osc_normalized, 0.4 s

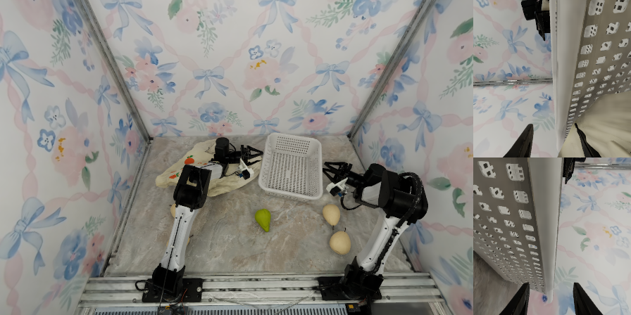R 448 -320 108, 58 81 -3, 0 4 100, 43. L 513 -28 114, 6 -100 -2, 4 2 -100, 42. Camera -114 80 865, 64 0 -77, -1 -100 -1

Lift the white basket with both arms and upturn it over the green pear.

[0.045, 0.053, -0.004, 0.000, -0.002, 0.042, 0.18, -0.005, -0.074, -0.008, 0.003, 0.002, 0.004, 0.20]
